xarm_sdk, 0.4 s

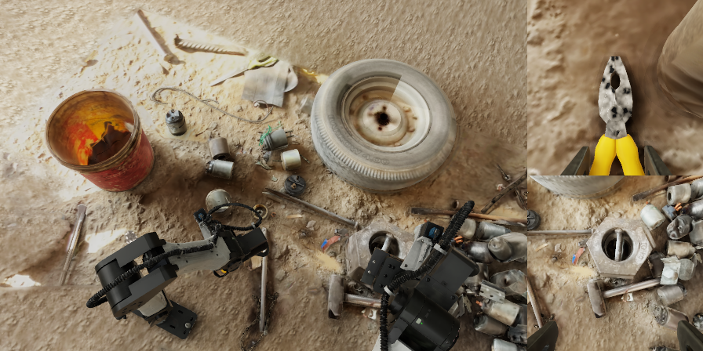R 275 -255 327, 48 0 -88, 1 -100 1, 94. L 229 173 13, 29 51 -81, 87 -50 -1, 42. Camera 50 -70 1072, 36 17 -92, 43 -90 0
right.set_servo_cartesian([275.3, -254.8, 327.0, 179.6, -28.5, 0.9])
right.set_gripper_position(850)
left.set_servo_cartesian([228.8, 173.4, 13.4, -179.5, -35.6, 59.8])
left.set_gripper_position(383)

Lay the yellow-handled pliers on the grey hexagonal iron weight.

right.set_servo_cartesian([272.3, -270.5, 327.0, 179.6, -28.5, -2.3])
left.set_servo_cartesian([201.9, 184.7, 50.8, -173.1, -36.0, 57.4])
left.set_gripper_position(0)
